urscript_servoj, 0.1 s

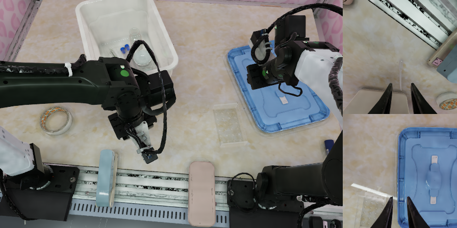R joints 2 80 52 -38 -7 -16, 314 -272 106, 39 13 -91, 33 -94 0, 26. L joints -62 95 66 -62 0 85, 130 50 88, -1 0 -100, -53 85 1, 34. Camera -100 -60 700, 43 3 -90, 8 -100 0
servoj([0.0423, 1.3927, 0.9126, -0.6714, -0.1211, -0.2759]) # right
rq_move(186) # right
servoj([-1.0817, 1.6562, 1.1597, -1.0837, 0.0043, 1.4836]) # left
rq_move(163) # left

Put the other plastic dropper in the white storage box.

servoj([-1.0856, 1.6573, 1.1560, -1.0693, -0.0047, 1.4816]) # left
